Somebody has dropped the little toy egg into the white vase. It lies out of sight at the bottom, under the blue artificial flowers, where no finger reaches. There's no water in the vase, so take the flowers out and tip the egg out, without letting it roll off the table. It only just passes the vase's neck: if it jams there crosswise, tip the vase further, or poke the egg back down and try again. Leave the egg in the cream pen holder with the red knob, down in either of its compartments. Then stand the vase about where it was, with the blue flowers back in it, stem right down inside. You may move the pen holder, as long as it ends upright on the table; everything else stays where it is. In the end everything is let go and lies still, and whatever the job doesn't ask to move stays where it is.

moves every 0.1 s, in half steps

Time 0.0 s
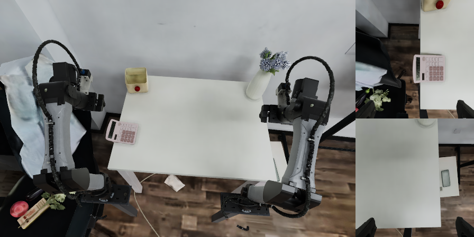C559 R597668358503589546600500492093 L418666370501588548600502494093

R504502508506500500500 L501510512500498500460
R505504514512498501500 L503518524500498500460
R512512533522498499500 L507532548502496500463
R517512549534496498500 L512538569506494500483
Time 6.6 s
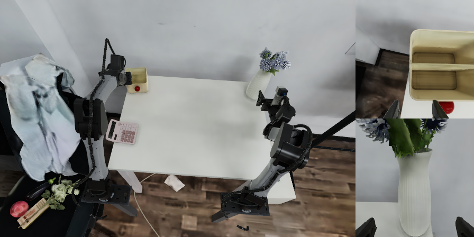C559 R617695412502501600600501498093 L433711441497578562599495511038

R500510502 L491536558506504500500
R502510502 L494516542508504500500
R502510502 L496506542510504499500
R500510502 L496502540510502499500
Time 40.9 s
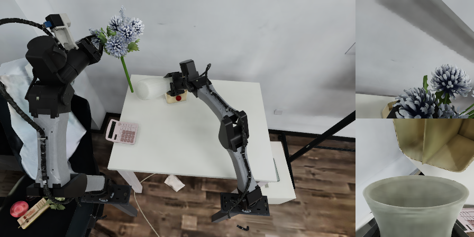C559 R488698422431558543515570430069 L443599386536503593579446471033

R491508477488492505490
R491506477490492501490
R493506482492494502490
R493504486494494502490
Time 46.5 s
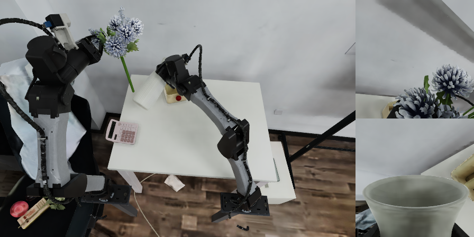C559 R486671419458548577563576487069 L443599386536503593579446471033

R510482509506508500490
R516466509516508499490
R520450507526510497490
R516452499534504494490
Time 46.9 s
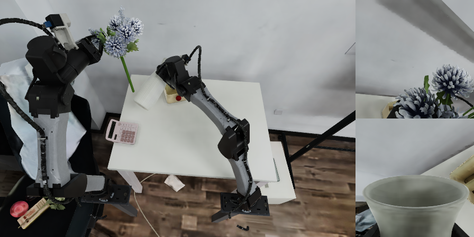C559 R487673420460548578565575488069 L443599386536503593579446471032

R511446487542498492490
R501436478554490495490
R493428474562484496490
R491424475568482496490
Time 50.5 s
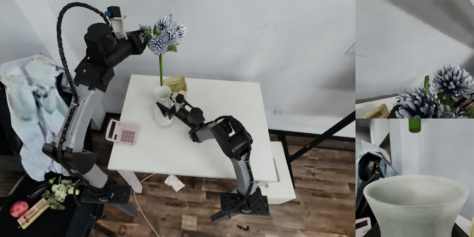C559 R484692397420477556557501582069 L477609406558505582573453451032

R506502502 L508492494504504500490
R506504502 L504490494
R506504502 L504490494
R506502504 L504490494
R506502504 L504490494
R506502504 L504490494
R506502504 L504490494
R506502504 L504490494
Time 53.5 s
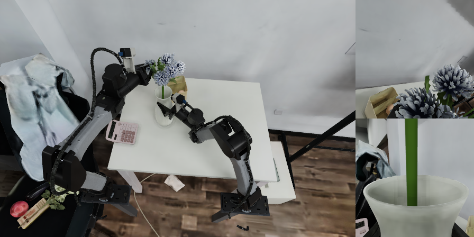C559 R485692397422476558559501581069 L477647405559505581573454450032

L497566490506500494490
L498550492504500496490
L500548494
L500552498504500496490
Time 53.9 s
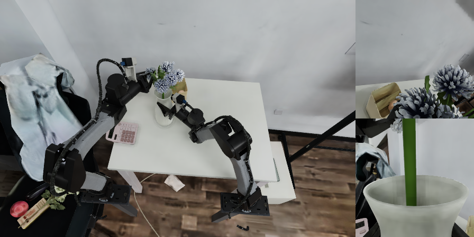C559 R485692397422476558559501581069 L477656404559504581573454449032

L502580502
L502572504496500498490
L502566504
L500560500
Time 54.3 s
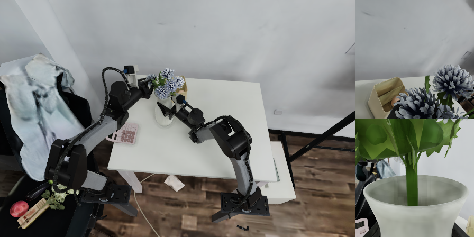C559 R485692397422476558559501581069 L477666404559504581573454449032

L500552498
L500552498
L500530498
L500512496498500498490
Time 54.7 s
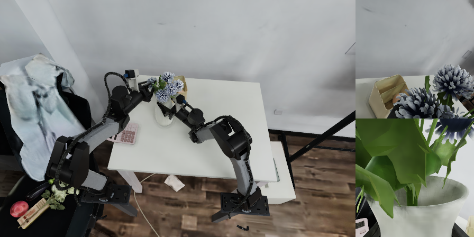C559 R485692397422476558559501581069 L477670404559503581573455449032

L500510496498500498540
L500512496496500500540
L500514496496500500534
L500518496
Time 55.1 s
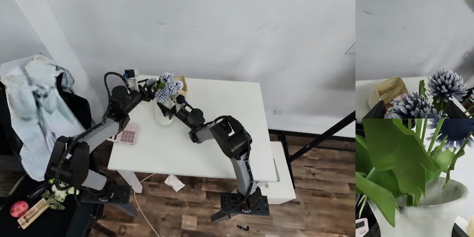C559 R485692397422476558559501581069 L477669404559501581573455448071

L500518496
L500518496
L500518496
L487516481494500502500
L476516465492500502500
L459508442492500502500
L450500429492500502500
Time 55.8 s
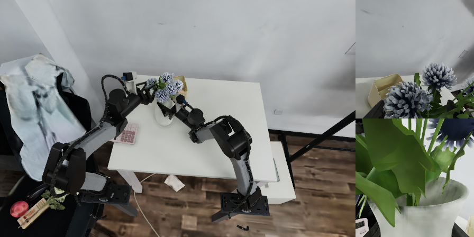C559 R485692397422476558559501581069 L475668398560501580572455447071

L440498428492500502500
L457514451490500501500
L464528460486500503500
L472538464482502503500
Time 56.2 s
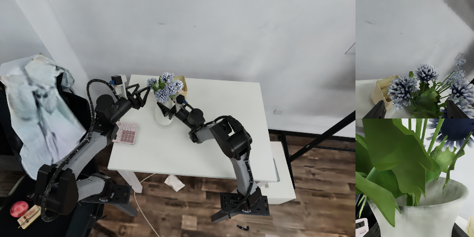C559 R485692397422476558559501581069 L468662390560498580571456445071

L468540462482500503500
L468528464486500503500
L474528468486500503500
L479532477486500503500
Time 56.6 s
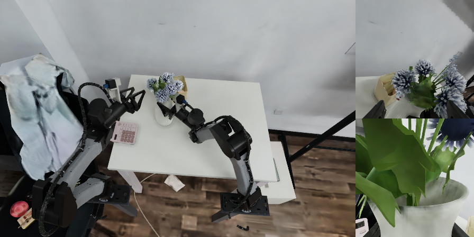C559 R485692397422476558559501581069 L464661384560498580571456445071

L483538481484500503500
L483538485484500503500
L483536485486498501500
L485534489486498501500
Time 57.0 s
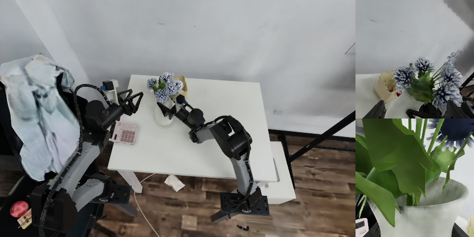C559 R485692397422476558559501581069 L462661382561499580571456445071

L490530493488498501500
L492526502490498501500
L494526504490496501500
L492524504490496501500
L492524504490496501500
L492524504490496501500
L492524504492496500500
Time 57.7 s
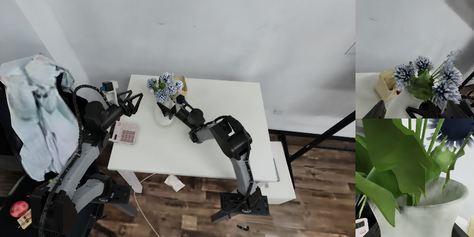C559 R485692397422476558559501581069 L462661381561500579571455446071

L492522504492496500500
L494522504492496500500
L494522504492496500500
L492522504492496500500
L494522504492498500500
L494522504492498500500
L494522504492496500500
L494522504492496500500
L492522504492496500500
R502468496506498502490 L494522504492496500500
R504434492510498507490 L494522504492498500500
R508402494510500507490 L492522504492496500500
R512368497510502507490 L492522504492496500500
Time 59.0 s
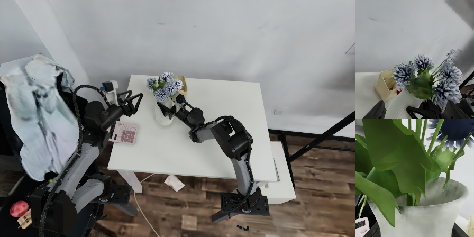C559 R485690397421478558559501581069 L462662381561500579571455446071

R540360496512508507490 L494522504492496500500
R566368500512512507490 L492522504492496500500
R582398503508516506490 L492522504492496500500
R600446506504520502490 L494522504492496500500
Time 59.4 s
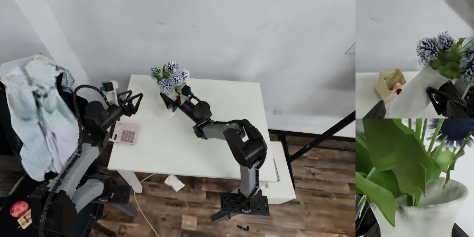C559 R490673396424472558561499579069 L462662381561500579571455446071

R604478506500522500490 L494522504492496500500
R604488502502522500490 L492522504492496500500
R576480498504516502490 L494522504492498500500
R580466495508516504490 L494522504492498500500
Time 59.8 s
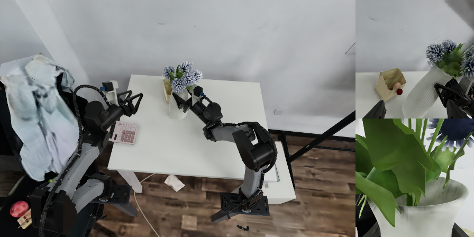C559 R504675397429476566568500573069 L462662381561500579571455446071

R587456491512516507490 L494522504492496500500
R601458488512518507490 L492522504492496500500
R609456492514520507490 L492522504492496500500
R607456490514518505490 L494522504492496500500
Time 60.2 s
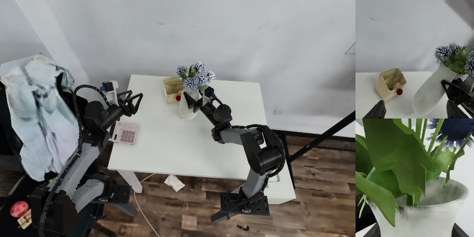C559 R518675398436477573575500566069 L462662381561500579571455446071

R601458486514516505490 L494522504492496500500
R599460488512516505490 L492522504492496500500
R599464490512516505490 L494522504492498500500
R597466493512516505490 L494522504492498500500
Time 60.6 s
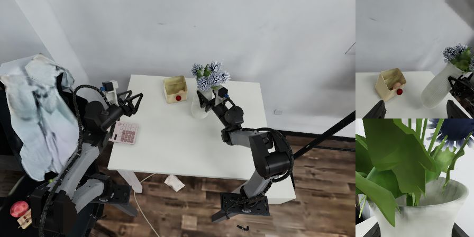C559 R534674399444476579581500558069 L462662381561500579571455446071

R598470498510516505490 L494522504492496500500
R596472499510516505490 L494522504492496500500
R596470501510516505490 L492522504492496500500
R564470494510510505490 L492522504492496500500
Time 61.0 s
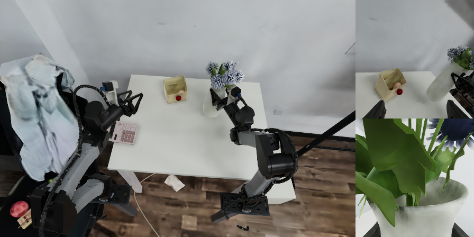C559 R549675402452476585587500549069 L462662381561500580571455446071

R560472499510508503490 L494522504492496500500
R564476508510508503490 L494522504492496500500
R577478516508512502490 L492522504492496500500
R569478518508512502490 L494522504492498500500
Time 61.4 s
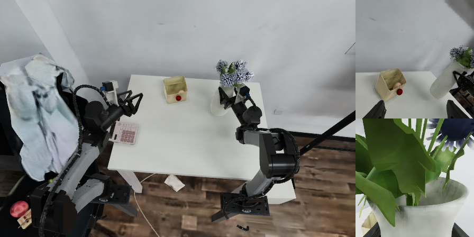C559 R559674404457476587590500544069 L462662381561500580571455446071

R567482526508512502490 L494522504492498500500
R566486530506512502490 L494522504492496500500
R578490536504514502490 L494522504492496500500
R567488528506512502490 L492522504492496500500
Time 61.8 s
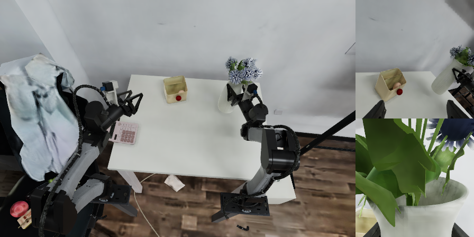C559 R570675409464476590593500537069 L462662381561500580571455446071

R566488532504512502490 L494522504492498500500
R564494538502512502490 L494522504492498500500
R573496546502512502490 L494522504492496500500
R564498536500512502490 L494522504492496500500
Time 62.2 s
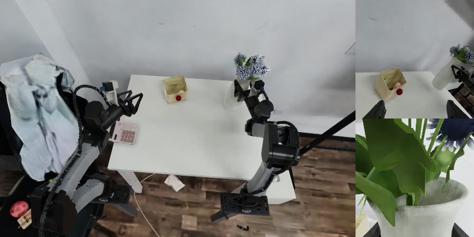C559 R579675415470475592595499531069 L462662381561500580571455446071

R568500538500514504490 L494522504492496500500
R566500542500514504490 L494522504492498500500
R577498554502516504490 L494522504492498500500
R570498544500516504490 L494520504492498500500
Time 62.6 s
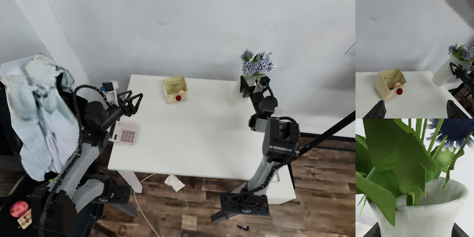C559 R588676422475475594597500526069 L462662381561500580571455446071

R574500544500518504490 L494518504492498500500
R575500546500518502490 L494518504494498502500
R583500557500520502490 L494518504494498502500
R572502542500518502490 L494518502494498500500
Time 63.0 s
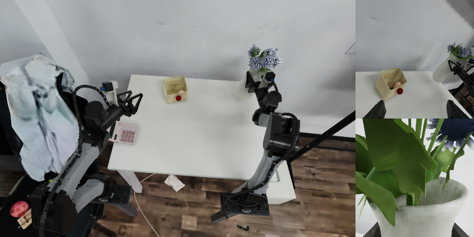C559 R597677429481476595598500520069 L462662381560501580571455446071

R576504542500520502490 L496518502494498500500
R575502546500520500490 L496516502494498500500
R585500557502522500490 L496516502494498500500
R572498540500520500490 L496514502
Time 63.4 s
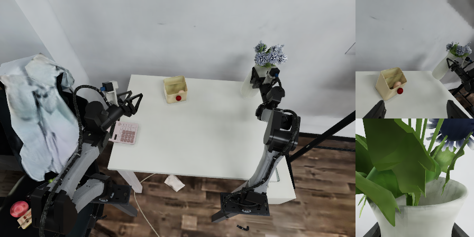C559 R605678436486476596599501514069 L462662381560501580571455446071

R574510536500520500490 L496514502494498500500
R574518540500520500490 L496514502
R574520544502518500490 L496514502
R561544527502516500490 L496514502
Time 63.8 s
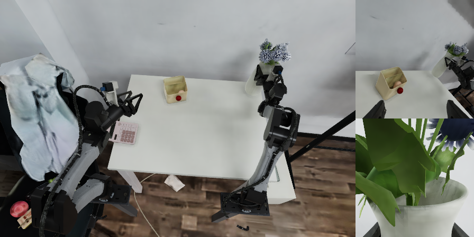C559 R614682444494477597600501507069 L462663381560501580571454447071

R544560508504512498490 L496514502
R528542498506510498490 L496512502
R518530495508506496490 L496508502
R517516491510506497490 L496504502
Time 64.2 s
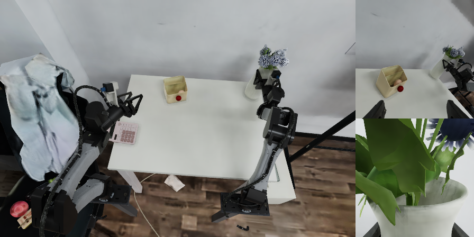C559 R616692445496478597600502505069 L462664381560503580571453448071

R515524491508506496490 L496502502
R517530491504506498490 L498502502
R518540495496506502490
R518552499490506503490
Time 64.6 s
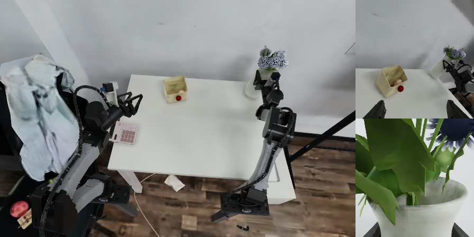C559 R616692444495474596600500505069 L462664381560503580571453448071

R520556501486506505490
R512542503490504505490
R504528502492502504490
R506528502492502504490
R510528503492502504490
R512528501492502504490
R512530501492502504490
R512528501492502504490
R510530501492502504490
R510528501492502504490
R510528501492502504490
R512530501492502504490
R512530501492502504490
R512528501492502504490
R510528501492502504490
R510528501492502504490
R510528501492502504525
R512528501492502504525
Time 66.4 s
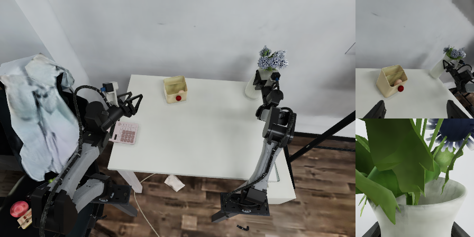C559 R616692444495474596600500505070 L462664381560503580571453448071

R512530501492502504523
R510532503490502503500
R508534504490502505500
R508536504490502505500
R508536504490502505500
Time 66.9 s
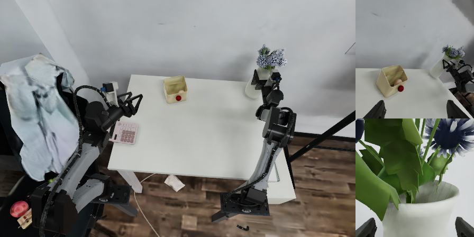C559 R616690444495472596600499505093 L462664381560503580571453448071

R509536488488502505500
R509538474488502505500
R507538444486502505500
R504524422488502505500
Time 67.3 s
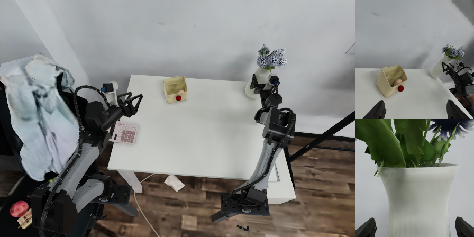C559 R615697440496477597600501504093 L462664381560503580571453448071

R507498414494502502500
R507478410492500500500
R505482410484500499500
R503492412476498501500
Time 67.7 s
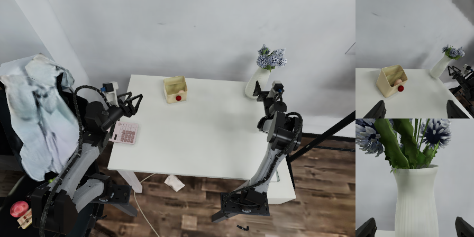C559 R616693425498479598600501503093 L462664381560503580571453448071

R504502438478498501500
R503520450474498501500
R502540456468498502500
R500550456466498504500
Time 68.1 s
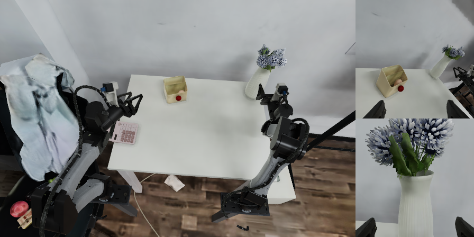C559 R617689417497484599600499503093 L462664381560503580571453448071

R502538460470498504500
R502536466474498505500
R502540470474498505500
R502544472474500505500
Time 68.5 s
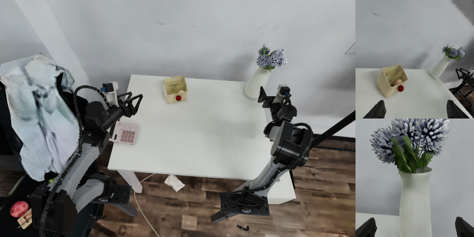C559 R617688413497490599600498503093 L462664381560503580571453448071

R501542478478500505500
R499540478478500505500
R501538476478500505500
R502538472478500507500
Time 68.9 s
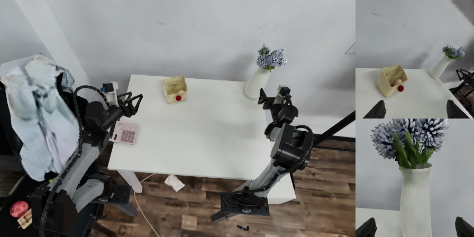C559 R617689411497494600600498503093 L462664381560503580571453448071

R501536476482500505500
R501538482484498505500
R501540488484498507500
R501540488484498507500
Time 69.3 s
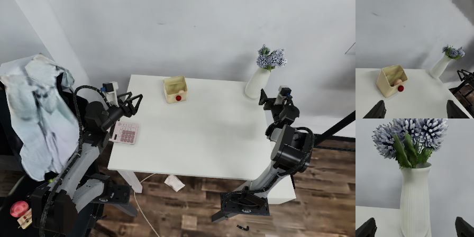C559 R617688410497495600600498503093 L462664381560503580571453448071

R501538490484500507500
R501536490486500505500
R501534488486500505500
R501534488488500505500
R501534488488500505500
R501534488488500505500
R501532490488500505500
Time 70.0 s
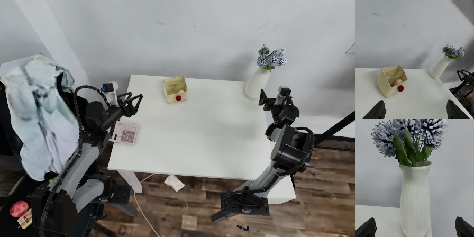C559 R617689410497496600600498503093 L462664381560503580571453448071

R501532490488500505500
R501528490488500505500
R500524492490500503500
R500524492490500503500
